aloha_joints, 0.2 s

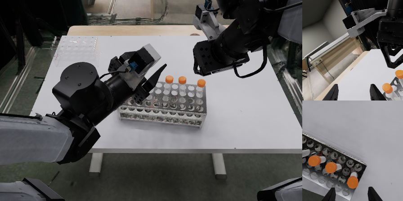R joints 19 80 68 -52 -2 0, 311 -116 181, 40 17 -90, 34 -94 -3, 45. L joints -31 76 15 64 12 27, 296 7 218, 72 -69 6, -59 -66 -46, 45. Camera -56 14 549, 59 0 -81, 0 -100 0
[-0.548, 1.326, 0.269, 1.119, 0.213, 0.463, 0.47, 0.334, 1.389, 1.182, -0.913, -0.030, -0.003, 0.47]

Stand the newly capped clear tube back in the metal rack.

[-0.548, 1.326, 0.269, 1.119, 0.213, 0.463, 0.47, 0.332, 1.350, 1.321, -1.093, -0.026, -0.006, 0.52]
